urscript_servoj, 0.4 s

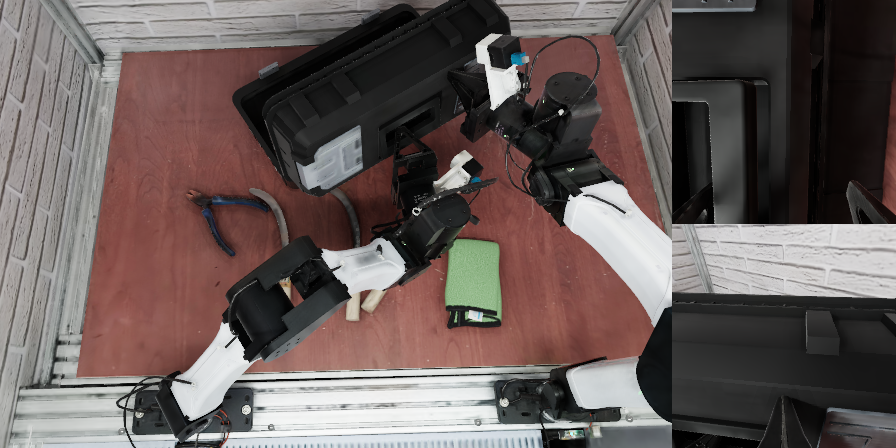R joints 13 89 61 17 -26 -5, 461 -132 283, 77 61 -19, 62 -79 -2, 0. L joints -58 133 82 42 -69 79, 417 -63 149, 98 21 -7, -6 -6 -100, 90. Camera 10 50 915, 33 1 -94, -3 -100 -2
servoj([0.2194, 1.5548, 1.0674, 0.2911, -0.4461, -0.0795]) # right
rq_move(255) # right
servoj([-1.0106, 2.3137, 1.4299, 0.7340, -1.2127, 1.3872]) # left
rq_move(13) # left

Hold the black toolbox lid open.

servoj([0.2183, 1.5543, 1.0674, 0.2891, -0.4482, -0.0797]) # right
servoj([-1.1340, 2.2061, 1.2854, 0.7438, -1.2237, 1.3381]) # left
rq_move(12) # left
